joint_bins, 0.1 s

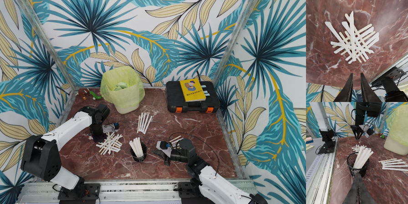R joints 32 42 8 14 -41 -14, 156 -79 135, 25 93 -27, 97 -26 -1, 0. L joints -19 91 68 -71 -2 43, 244 225 93, -9 7 -99, -89 -46 5, 19. Camera -95 -62 877, 62 -2 -79, -2 -100 1

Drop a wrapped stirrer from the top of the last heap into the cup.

128 128 128 128 128 128 0 128 128 128 128 128 128 55
